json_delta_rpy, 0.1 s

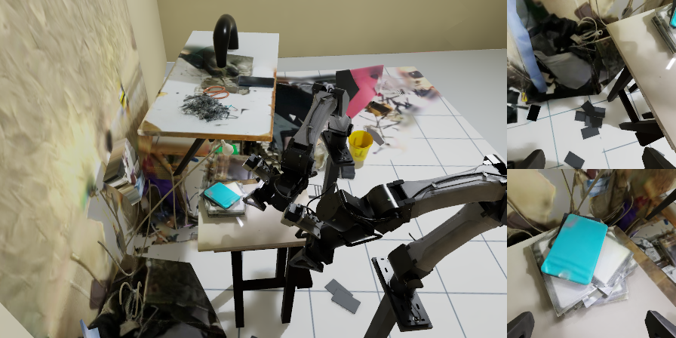R 363 -14 100, 66 -46 -59, -53 -84 7, 92. L 285 269 177, 64 -26 -72, -37 -93 1, 79. Camera 440 771 882, -7 -75 -66, -100 10 0

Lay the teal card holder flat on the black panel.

{"right": {"position": {"x": 0.3, "y": 0.3, "z": -0.2}, "rotation": {"roll": -0.1, "pitch": 0.0, "yaw": 0.2}}, "left": {"grip": 0.88}}
